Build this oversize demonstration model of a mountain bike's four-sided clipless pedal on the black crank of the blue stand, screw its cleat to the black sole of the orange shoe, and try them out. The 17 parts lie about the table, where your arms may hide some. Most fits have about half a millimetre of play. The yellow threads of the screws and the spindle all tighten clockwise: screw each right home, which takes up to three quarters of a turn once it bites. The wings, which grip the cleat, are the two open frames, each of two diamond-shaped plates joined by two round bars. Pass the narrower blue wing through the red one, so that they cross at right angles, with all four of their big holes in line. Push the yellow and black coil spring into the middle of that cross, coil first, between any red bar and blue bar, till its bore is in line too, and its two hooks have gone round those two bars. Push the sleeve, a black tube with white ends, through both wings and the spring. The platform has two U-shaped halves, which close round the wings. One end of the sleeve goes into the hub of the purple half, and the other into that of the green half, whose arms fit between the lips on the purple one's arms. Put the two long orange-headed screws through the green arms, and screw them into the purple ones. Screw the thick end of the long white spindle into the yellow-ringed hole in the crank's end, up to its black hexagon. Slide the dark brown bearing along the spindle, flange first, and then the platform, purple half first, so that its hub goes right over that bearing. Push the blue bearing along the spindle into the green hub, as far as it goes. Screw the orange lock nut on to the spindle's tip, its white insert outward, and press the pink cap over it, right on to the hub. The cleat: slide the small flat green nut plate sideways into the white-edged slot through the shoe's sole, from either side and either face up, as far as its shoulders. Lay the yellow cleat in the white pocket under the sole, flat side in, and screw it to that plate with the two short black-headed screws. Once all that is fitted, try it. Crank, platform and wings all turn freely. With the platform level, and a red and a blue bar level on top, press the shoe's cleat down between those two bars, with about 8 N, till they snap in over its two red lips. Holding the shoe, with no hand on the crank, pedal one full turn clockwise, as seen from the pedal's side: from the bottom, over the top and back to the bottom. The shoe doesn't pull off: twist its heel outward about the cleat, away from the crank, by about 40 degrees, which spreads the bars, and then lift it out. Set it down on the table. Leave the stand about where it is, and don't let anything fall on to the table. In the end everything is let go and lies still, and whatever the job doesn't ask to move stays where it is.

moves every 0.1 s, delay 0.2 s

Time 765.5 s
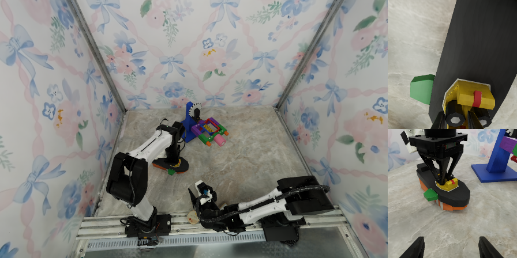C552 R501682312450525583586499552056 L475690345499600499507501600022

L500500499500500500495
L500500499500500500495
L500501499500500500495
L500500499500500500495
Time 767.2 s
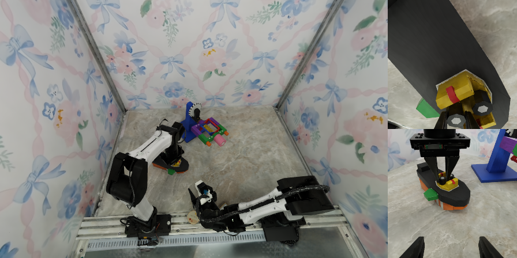C552 R501682312450525583586499552056 L475690344499600499581502558018

L501501501500578500500
L501500501500578500500
L501500501500578500500
L502501501499577500500
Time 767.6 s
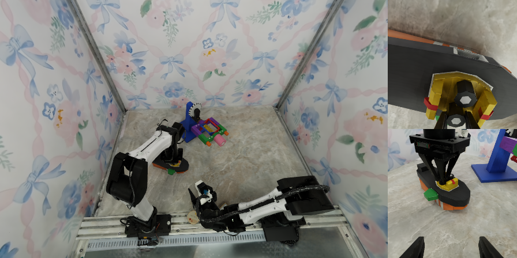C552 R501682312450525583586499552056 L474690344498600498599501488018

L502501501499577500500
L503501501499578499500
L503501500499578499500
L504501500499558499500
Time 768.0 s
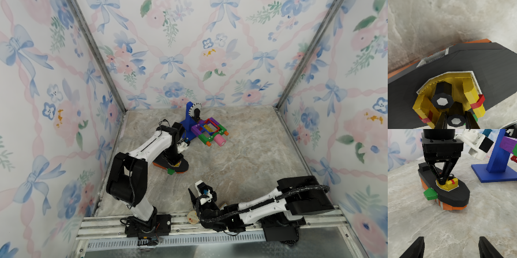C552 R501682312450525583586499552056 L473691344497600499567501425018

L503501498498536499500
L503501497498519499500
L502501497498511499500
L502500497498506499500
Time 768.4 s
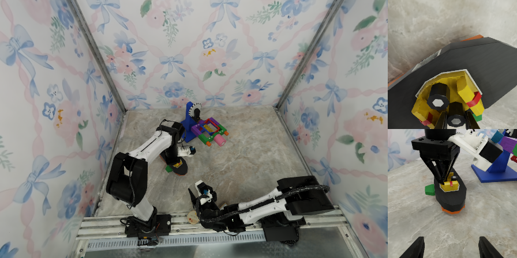C552 R501682312450525583586499552056 L473691345497600500521501402018

L502501497498504499500
L502500497
L502500497
L502500497
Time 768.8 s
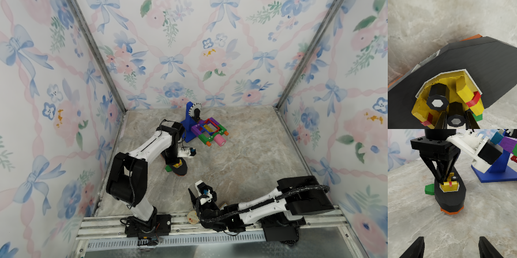C552 R501682312450525583586499552056 L473691345497600500514501401018

L502500497
L502500497
L502500497
L502500497
L502500497498517499500
L502500497498535500500
L501500498498533500500
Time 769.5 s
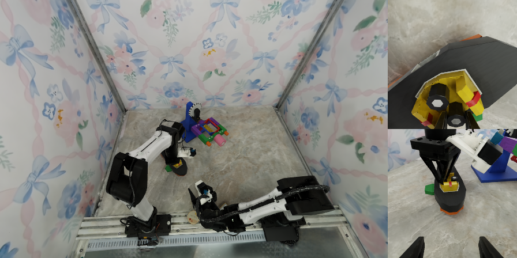C552 R501682312450525583586499552056 L473691345498600500512501401018

L501500499499523500500
L499500500500512500500
L499500500500507501500
L499500500500504501500
